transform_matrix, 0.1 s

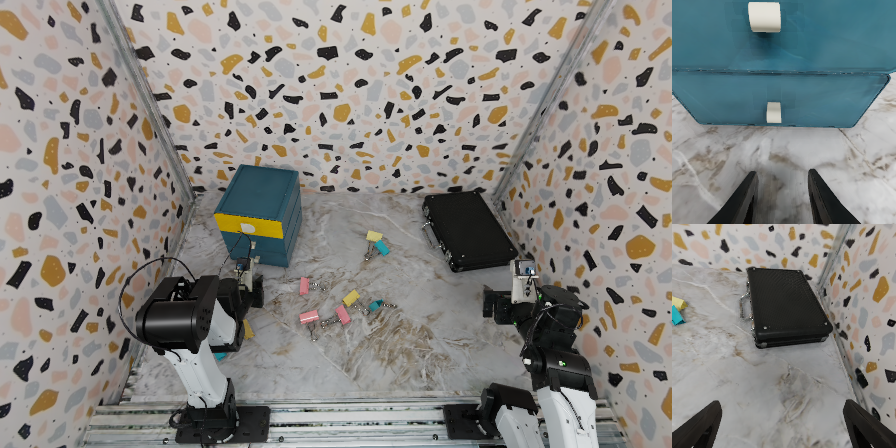R 233 -346 210, 88 -14 -46, -7 -98 16, 89. L 367 287 34, 91 -13 -40, -13 -99 2, 36. Camera -147 76 874, 66 -3 -75, -1 -100 3
right matrix: 0.479 -0.067 0.875 0.233 0.112 -0.984 -0.137 -0.346 0.871 0.164 -0.464 0.210; gripper: 0.089
left matrix: 0.399 -0.133 0.907 0.367 -0.034 -0.991 -0.130 0.287 0.917 0.021 -0.399 0.034; gripper: 0.036

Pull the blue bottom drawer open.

right matrix: 0.479 -0.066 0.875 0.233 0.112 -0.984 -0.136 -0.346 0.871 0.163 -0.464 0.210
left matrix: 0.361 -0.091 0.928 0.375 -0.033 -0.996 -0.084 0.295 0.932 0.000 -0.362 0.042
